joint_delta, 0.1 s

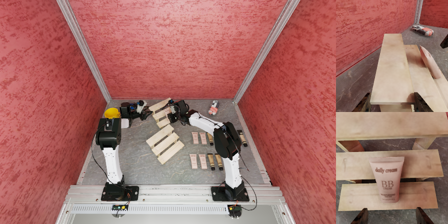R joints 34 122 95 -20 1 1, 476 14 115, 57 37 -73, 54 -84 -1, 58. L joints 2 124 70 33 56 19, 525 180 118, 54 -81 -20, -83 -55 -1, 51. Camera -120 50 894, 63 -1 -78, 0 -100 1

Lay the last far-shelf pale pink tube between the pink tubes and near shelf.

R504514519542502491501 L500500500500500500492
